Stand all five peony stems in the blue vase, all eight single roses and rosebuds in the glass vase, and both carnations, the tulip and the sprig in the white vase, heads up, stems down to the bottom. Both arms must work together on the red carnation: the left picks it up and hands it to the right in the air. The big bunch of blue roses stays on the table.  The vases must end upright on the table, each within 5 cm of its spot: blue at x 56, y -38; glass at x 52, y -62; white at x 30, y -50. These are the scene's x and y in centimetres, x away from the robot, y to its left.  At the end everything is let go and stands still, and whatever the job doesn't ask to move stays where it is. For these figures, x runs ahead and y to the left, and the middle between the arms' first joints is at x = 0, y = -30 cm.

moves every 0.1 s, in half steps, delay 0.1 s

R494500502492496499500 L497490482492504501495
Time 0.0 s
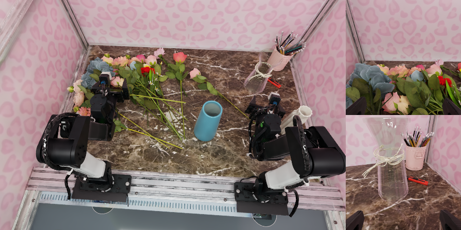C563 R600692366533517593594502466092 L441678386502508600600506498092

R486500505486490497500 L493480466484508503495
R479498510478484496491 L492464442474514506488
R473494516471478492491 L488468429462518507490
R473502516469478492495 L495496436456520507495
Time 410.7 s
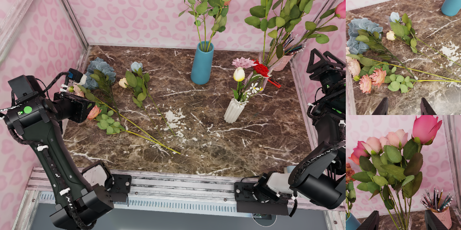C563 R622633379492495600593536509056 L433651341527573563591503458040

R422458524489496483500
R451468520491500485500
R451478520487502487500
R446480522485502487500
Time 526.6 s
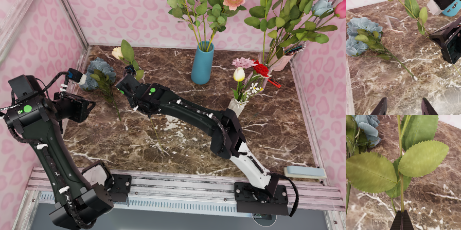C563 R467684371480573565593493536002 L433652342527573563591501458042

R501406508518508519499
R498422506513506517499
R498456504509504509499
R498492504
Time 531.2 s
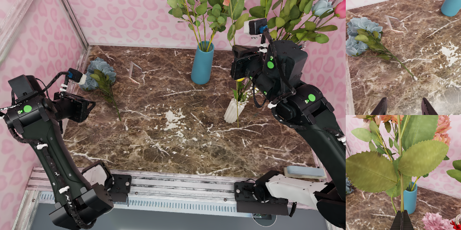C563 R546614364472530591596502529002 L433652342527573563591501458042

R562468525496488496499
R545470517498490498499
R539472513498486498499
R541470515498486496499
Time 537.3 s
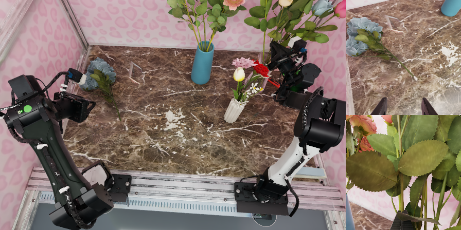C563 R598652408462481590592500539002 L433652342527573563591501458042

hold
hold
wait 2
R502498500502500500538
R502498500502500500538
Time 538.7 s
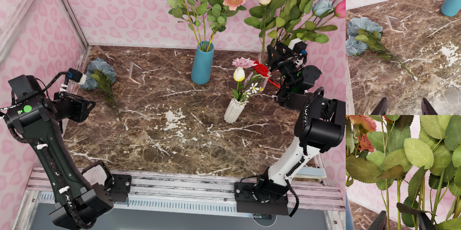C563 R600653407463482591593499538038 L433652342527573563591501458042

R524458420506498500500
R516452427508496499500
R507462439506494500500
R502470450504492502500
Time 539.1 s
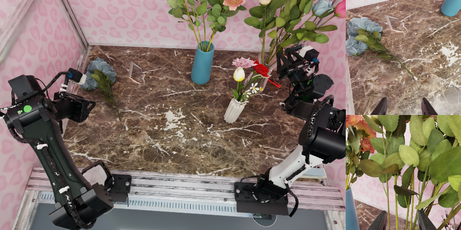C563 R606651396465482592593499536038 L433652342527573563591501458042

R501476458504492502500
R501476462504494502500
R499476466504494502500
R498474470
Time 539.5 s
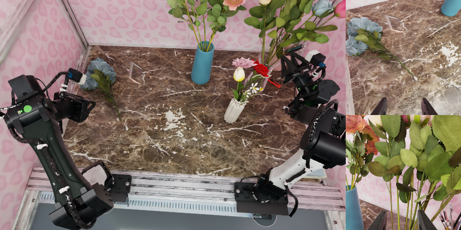C563 R608650391463482591593500537038 L433652342527573563591501458042

R496476476
R496478478
R498480476
R500480474
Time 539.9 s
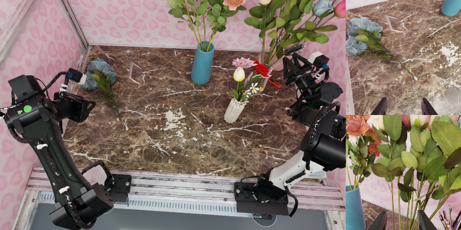C563 R609649388463481591593500538038 L433652342527573563591501458042

R498478478
R495480482
R491482489
R493484489
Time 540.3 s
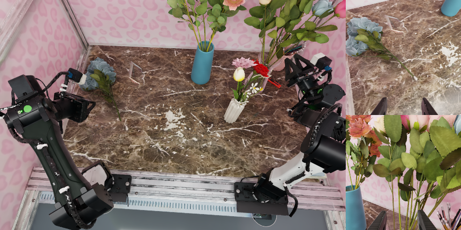C563 R610648386463481591592499538038 L433652342527573563591501458042

R493484490
R493484490
R495484492
R498490494
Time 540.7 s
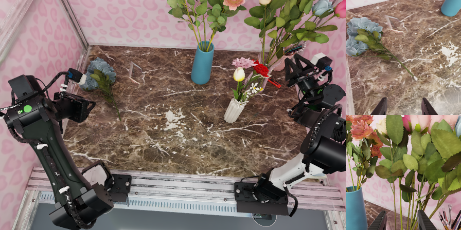C563 R609646385462480590592499539038 L433652342527573563591501458042

hold
hold
hold
hold
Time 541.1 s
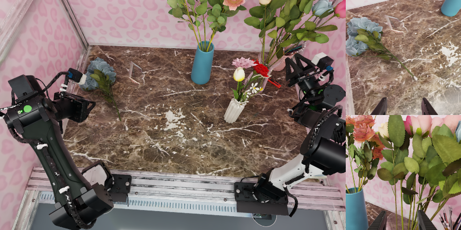C563 R609646385461480590592499539038 L433652342527573563591501458042

hold
R485486485492500497500 L500500500500500502540
R470472470483498493500 L498500500500500502540
R454458455477496490500 L498502500500500500530
R450458454471494486500 L498500500500500500510
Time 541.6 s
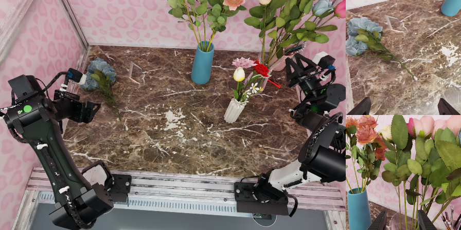C563 R605639380461483590592497540038 L433652342527573563591501458086

R451480458461494489500 L500500500500500500506
R466504479463496495500
R475510468457494493510
R480514453451492490510
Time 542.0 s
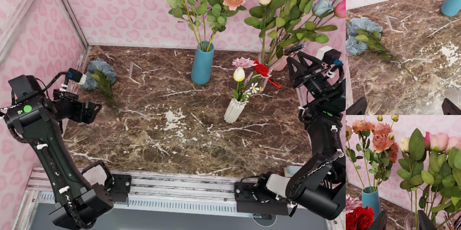C563 R599632373459494591591496541041 L433652342527573563591501458091

R484510453457492489505
R499520440461490487519
R517548434457488489519
R527560436455488491510
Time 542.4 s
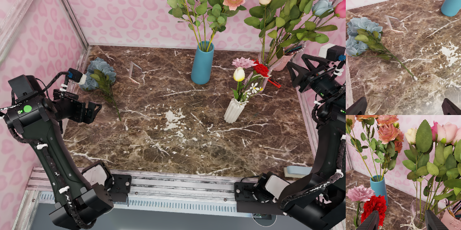C563 R601631364459515590591497542066 L433652342527573563591501458091

R521556438461486495518
R512556445468482497518
R506552451472482500510
R503538460480484500500
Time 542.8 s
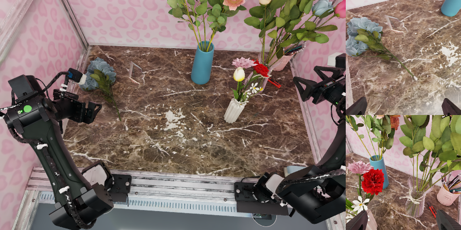C563 R607637356460530586591500542084 L433652342527573563591501458091

R497526466486484499500
R490514475492486501500
R492506481494488502508
R495504482496490502508
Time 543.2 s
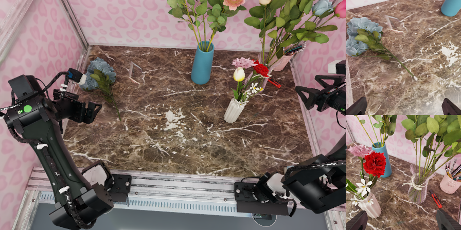C563 R609642351458539582589502545086 L433652342527573563591501458091

R501502486496490502500
R501502486496492502500
R501504488496492502500
R499502488496492502500
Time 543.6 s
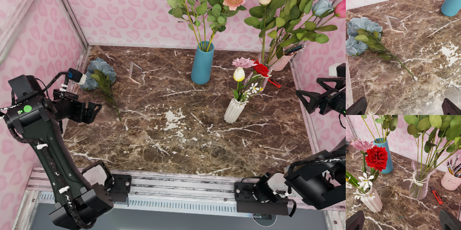C563 R611643349457541580588502547091 L433652342527573563591501458091

R499500492496494504500
R498498496498494504500
R496498498498496504500
R496496500498496504500
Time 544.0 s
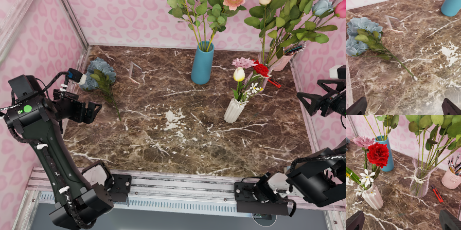C563 R611644348456542579588502548091 L433652342527573563591501458091

R498496502
R498496502
hold
R496498500
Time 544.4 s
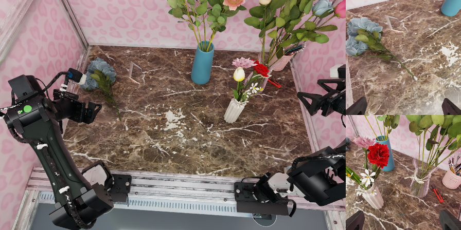C563 R611644348455543579587502549091 L433652342527573563591502458091

R496498500
R496496500
hold
hold
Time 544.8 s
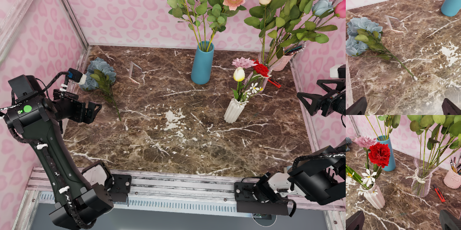C563 R611644348454543578587504549091 L433652342527573563591502458091

hold
hold
hold
hold
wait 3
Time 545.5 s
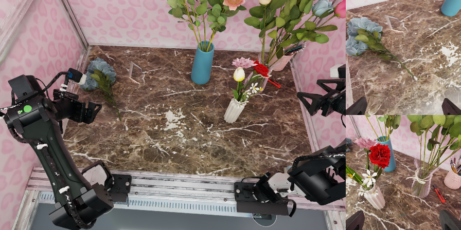C563 R611643348454542578587504549091 L433652342527573563591502458091

hold
hold
hold
hold
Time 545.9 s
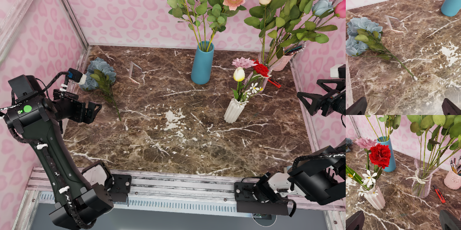C563 R611643348454542578587504549091 L433652342527573563591502458091

done
